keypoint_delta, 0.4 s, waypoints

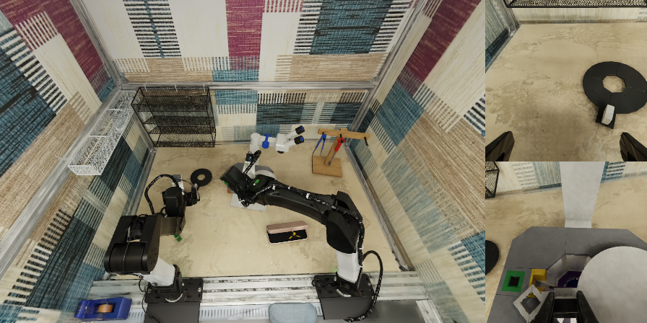R 16 697 481, 5 62 78, 99 6 -11, 20. L -286 802 488, -18 46 87, 98 9 16, 93. Camera 884, -1 77 63, 100 1 0

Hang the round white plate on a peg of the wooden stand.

R556471479535447531506457524 L500500500
